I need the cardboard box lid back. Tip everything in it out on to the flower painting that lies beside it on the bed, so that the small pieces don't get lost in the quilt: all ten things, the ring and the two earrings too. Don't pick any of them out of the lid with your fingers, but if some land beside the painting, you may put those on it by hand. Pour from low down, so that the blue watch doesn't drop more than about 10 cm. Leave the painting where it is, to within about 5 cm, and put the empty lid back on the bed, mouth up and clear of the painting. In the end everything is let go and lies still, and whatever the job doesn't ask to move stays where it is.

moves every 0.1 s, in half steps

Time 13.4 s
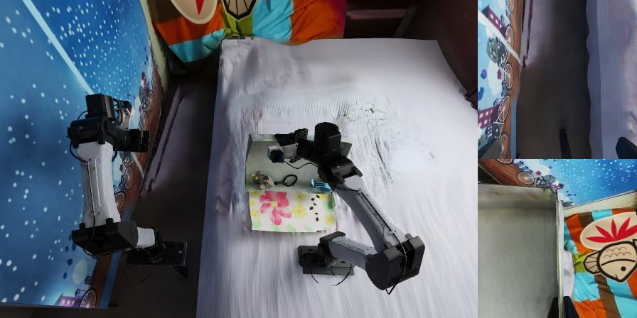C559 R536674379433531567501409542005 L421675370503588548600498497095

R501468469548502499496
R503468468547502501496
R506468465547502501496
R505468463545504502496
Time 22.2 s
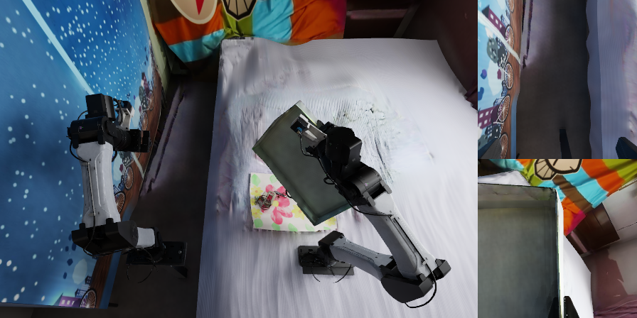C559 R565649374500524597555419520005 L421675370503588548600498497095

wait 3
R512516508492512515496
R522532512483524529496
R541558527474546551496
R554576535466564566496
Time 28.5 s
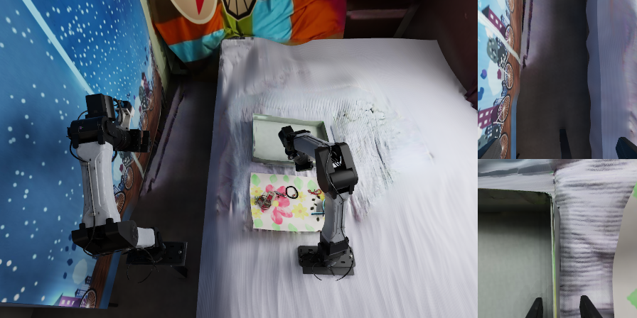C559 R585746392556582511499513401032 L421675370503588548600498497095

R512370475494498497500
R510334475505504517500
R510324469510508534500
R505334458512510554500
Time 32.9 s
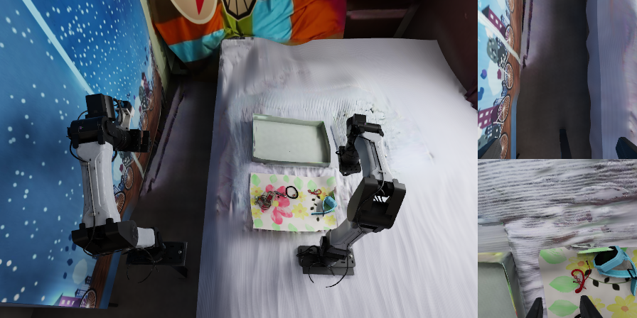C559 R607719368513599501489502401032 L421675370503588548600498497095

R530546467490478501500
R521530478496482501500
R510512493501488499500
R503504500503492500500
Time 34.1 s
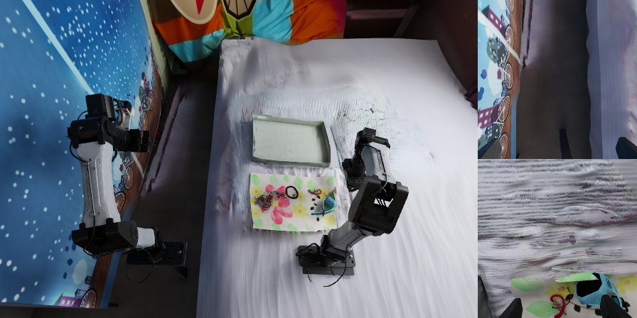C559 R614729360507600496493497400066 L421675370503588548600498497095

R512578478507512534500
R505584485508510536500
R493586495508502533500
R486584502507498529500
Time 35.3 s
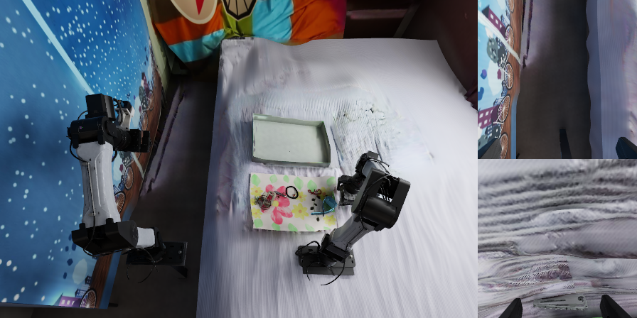C559 R610750356485599501490500401066 L421675370503588548600498497095

R469510501498504507500
R467510503497504506500
R467508503498504504500
R469506501498504504500
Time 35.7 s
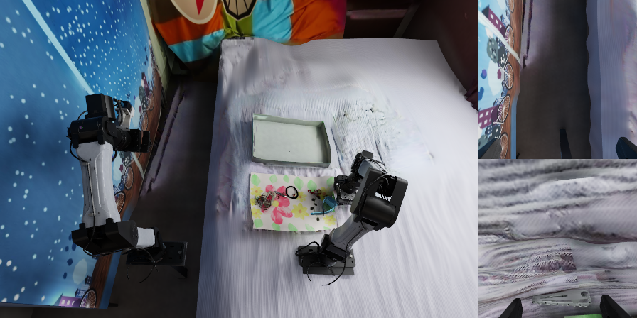C559 R607751357485599501490499400066 L421675370503588548600498497095

R475504499498504504500
R477502499500504506500
R482502498500504506500
R483502496500504506500
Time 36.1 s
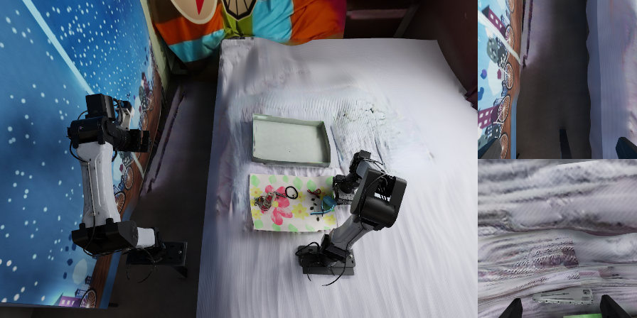C559 R606751357485599501490500401066 L421675370503588548600498497095

R483502496498504504500
R483502496498504504500
R483502496498502504500
R485502495498502507500
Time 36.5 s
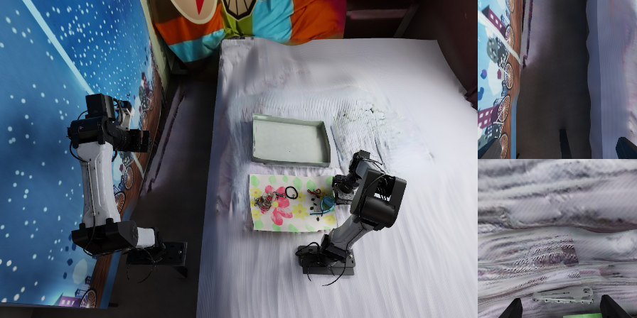C559 R605751358485599501489500401066 L421675370503588548600498497095

R486502497500502506500
R486502497500502506500
R487502495
R487502495
R487502495498502504500
R487500495498502504500
R487500495498502504500
R487500495498502504500
R487500495498502504500
R487500495498502504500
R487502495498502504500
R490502495
R494500497
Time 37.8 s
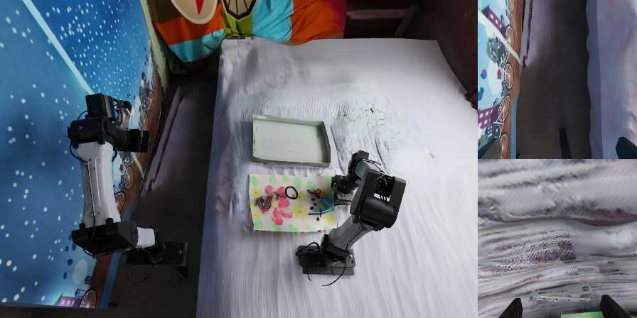C559 R604752357484599501489499401066 L421675370503588548600498497095

R496500498
R496500498
R496500498
R496500498
R496500498
R496500498
R496506498
R496510498
R496514498
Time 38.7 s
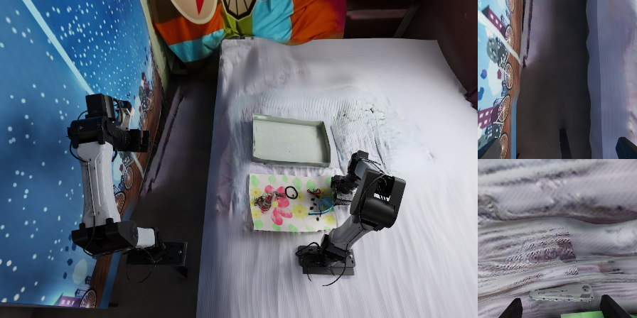C559 R604752357484599501488499401066 L421675370503588548600498497095

R496518498
R496518498
R494520497
R494520497
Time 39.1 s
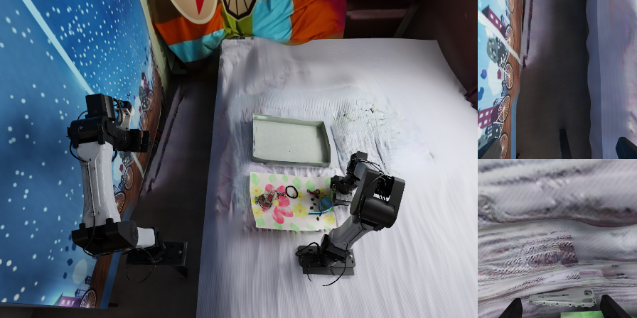C559 R604753357485599502488500401066 L421675370503588548600498497095

R494520497
R494518497
R494518497
R494516497496500504500
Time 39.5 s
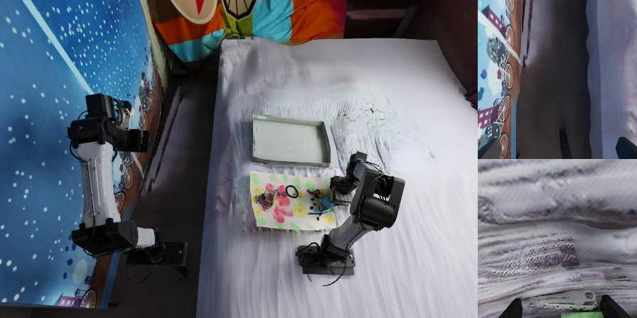C559 R604753358485599503488501401066 L421675370503588548600498497095

R494516497496500504500
R494516497496500504500
R494516497496500504500
R496516496496500504500
R496516496496500504500
R500500500500500500500
hold
R500498500
hold
R500502497496500501495
R500504497490498501495
R500504497490498501500
R499504499493498501500
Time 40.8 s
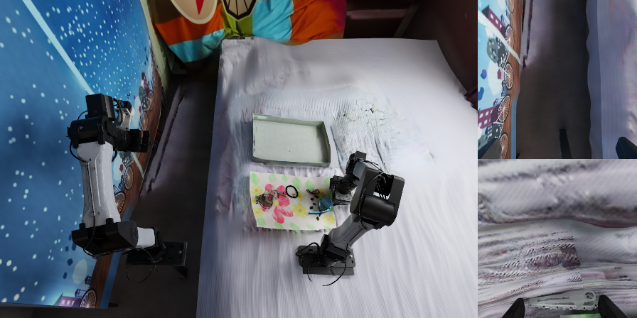C559 R603754358485599501489499401062 L421675370503588548600498497095

R500504497494500500495
R500502497496500501495
R501502499496500501492
R501502499496500501492
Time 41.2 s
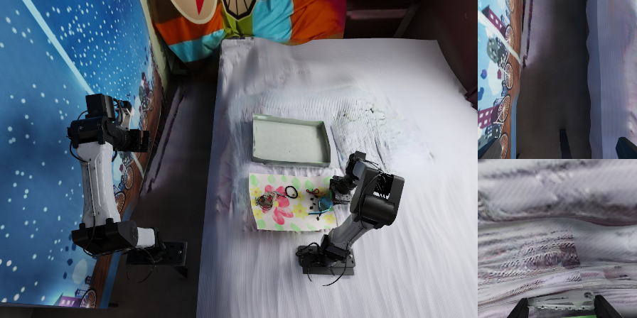C559 R603754357485599500489498401055 L421675370503588548600498497095

R501502499496500501492
R503502497496500501492
R503502497496500501495
R504502499496500501506
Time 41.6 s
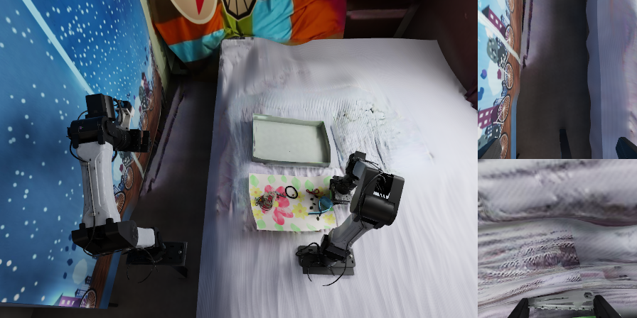C559 R603754357485599500489498401055 L421675370503588548600498497095

R504498499
R504494499
R506490497
R507486499
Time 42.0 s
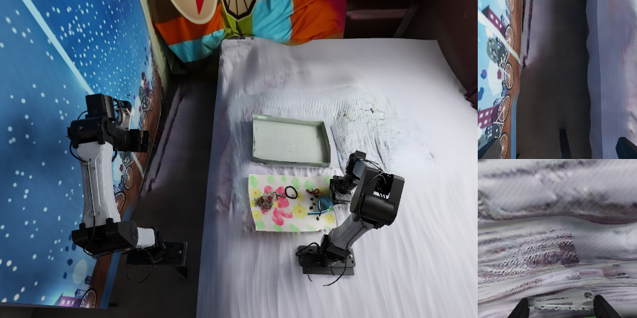C559 R603753357485599499489498401055 L421675370503588548600498497095

R511484498
R516482499
R523480498
R531478499
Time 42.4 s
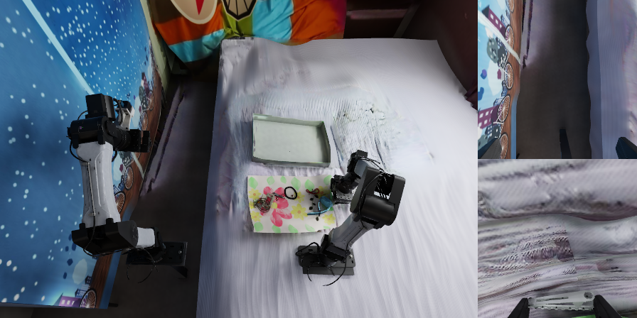C559 R604752357483599498488496401055 L421675370503588548600498497095

R535464500
R533452500
R522428504
R513410502
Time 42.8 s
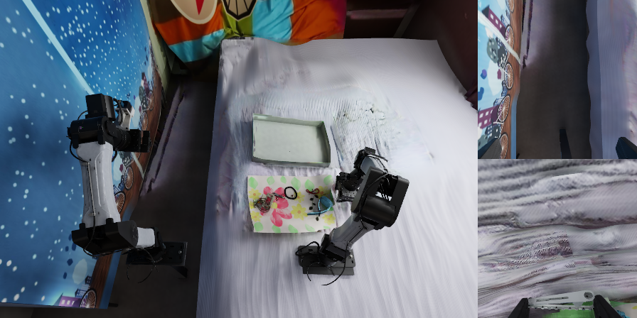C559 R607746358483599498488496401055 L421675370503588548600498497095

R499410501
R489420497
R489450491
R493470490
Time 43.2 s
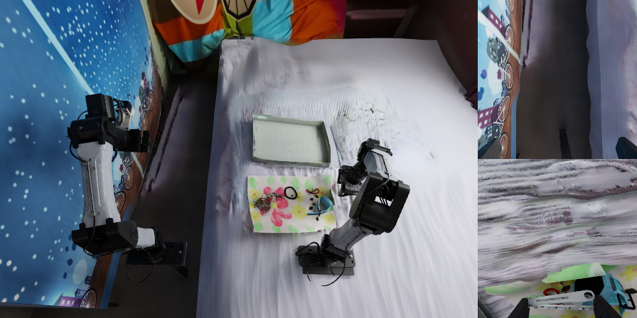C559 R606736358483599499489497401055 L421675370503588548600498497095

R502482493
R504484499
R508484503
R507484505
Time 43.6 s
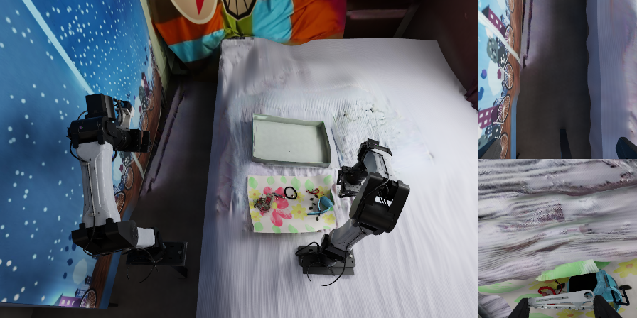C559 R605736357482598497489495401055 L421675370503588548600498497095

R508484506
R508484506
R508484506504500496500
R508486506504500496500
R508486506504500496500
R508484506504500496500
R508484506504500496500
R508486506504500496500
R508484506504500496500
R508484506504500496500
R508486506504500496500
R508486506504500496500
R508484506504500496500
R508484506504500496500
R508486506504500496500
R508486506504500496500
R508484506504500496500
R508486506504500496500
R508484506504500496500
R499484501505496493500
R489484497505494490500
R464484484505486485500
R446490471504482480500
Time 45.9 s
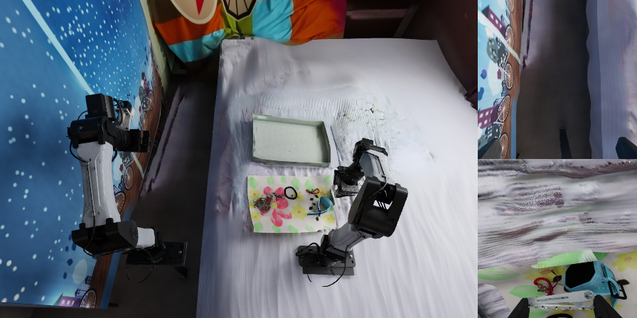C559 R600734356485599497495496400055 L421675370503588548600498497095

R434494463504478475500
R434496466507478472500
R436502472509478468500
R436506477509480465500
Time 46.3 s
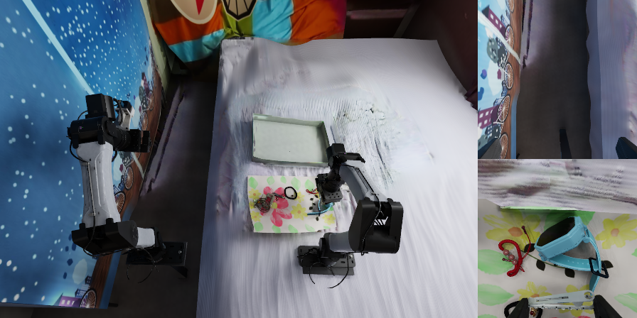C559 R584734348495600496514497401055 L421675370503588548600498497095

R437512482510482464500
R438516486513484464500
R447522492514490468500
R452526498515496472500
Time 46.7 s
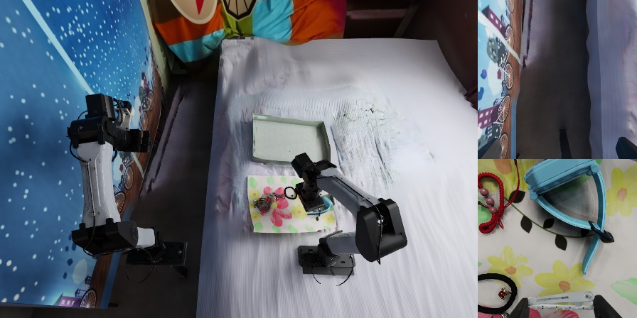C559 R570738343510600498530496405055 L421675370503588548600498497095

R471534507514506482500
R485540511510512488500
R501532518510514493500
R503524521512510495500
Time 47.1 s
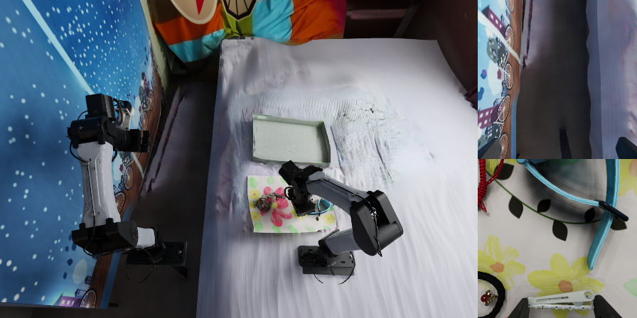C559 R566744341514599499527495404055 L421675370503588548600498497095

R503512521510504496518
R506506519509502495518
R508502517506500495512
R509502513505500493500
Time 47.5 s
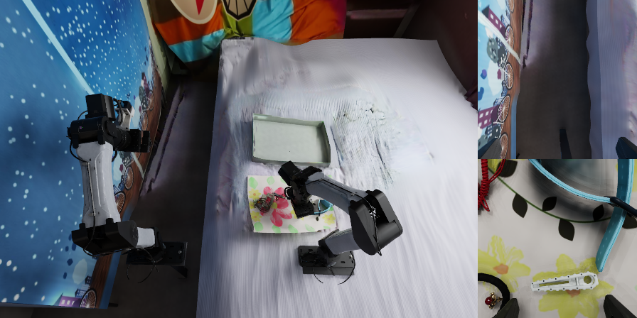C559 R566745342513599501526498403071 L421675370503588548600498497095

R511502512505500493500
R511500512505500493500
R511484509505500493500
R510470508505500493500
R511428512505500493500
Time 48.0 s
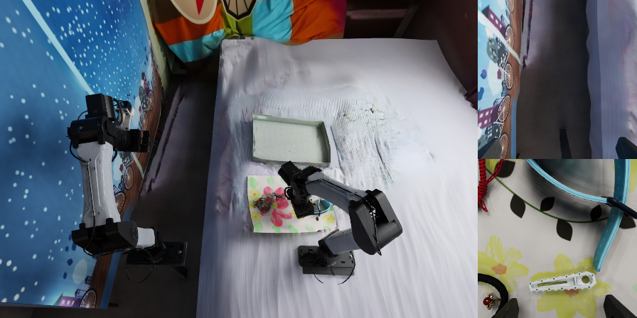C559 R566744342513599500526497403072 L421675370503588548600498497095

R510390520506502495500
R518368546513508502500
R530372559513512505500
R547378560513514505500
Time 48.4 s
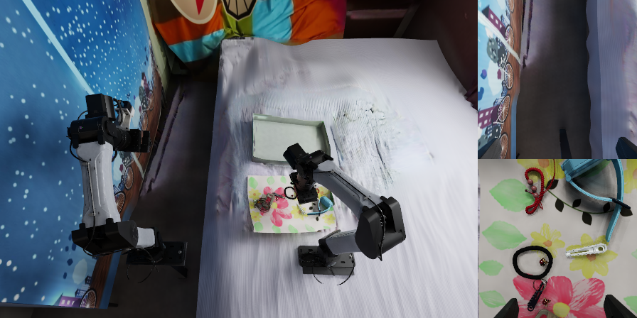C559 R566725351508599509519507402072 L421675370503588548600498497095

R548380556511510506500
R548390543511506506500
R549400533510504505500
R539430519504500502500
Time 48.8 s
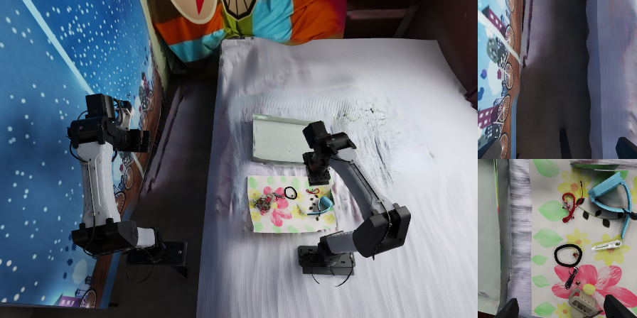C559 R572707360503598518511517402072 L421675370503588548600498497095

R529450511501498499500
R517476504
R513488502
R511492503
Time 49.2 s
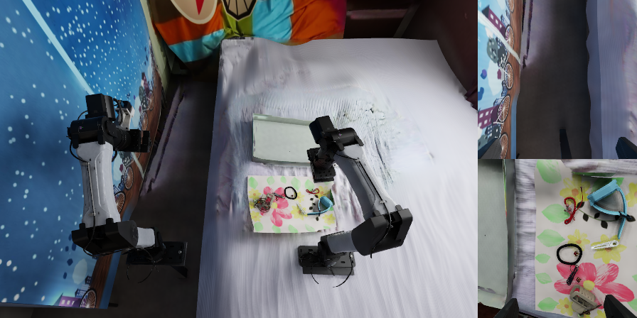C559 R574703360503599517511517402072 L421675370503588548600498497095

R510492508
R509492510
R509490510
R509490510
R509490510
R509490510
R508490512
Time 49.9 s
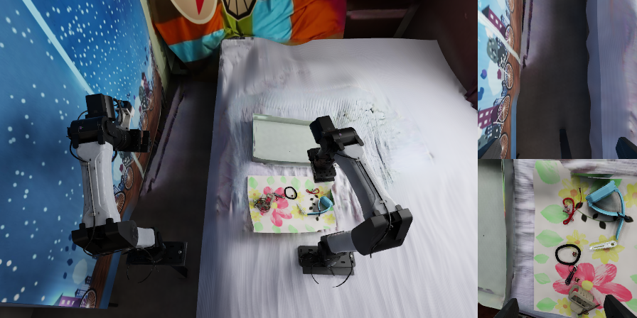C559 R574703360503599517511516402072 L421675370503588548600498497095

R507492510
R507496507
R507498505
R507498505
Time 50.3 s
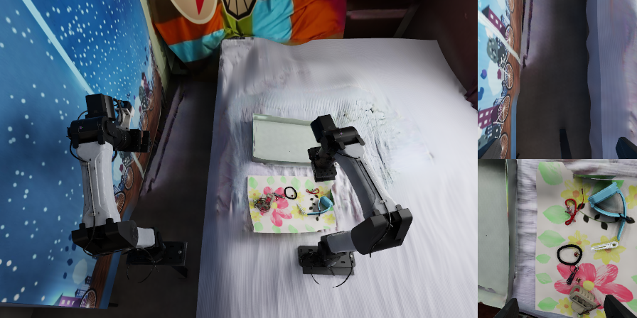C559 R575702361503598517512517402072 L421675370503588548600498497095

R504498504
R504498504
R504498504
R504498504
R504498504
R504496504
R504498504
R504498502
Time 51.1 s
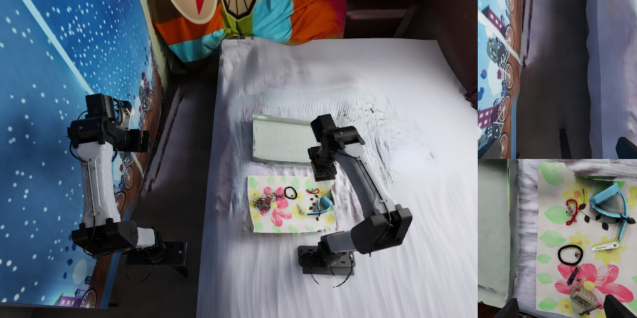C559 R575702361503598517512517402072 L421675370503588548600498497095

R504500502
hold
hold
hold
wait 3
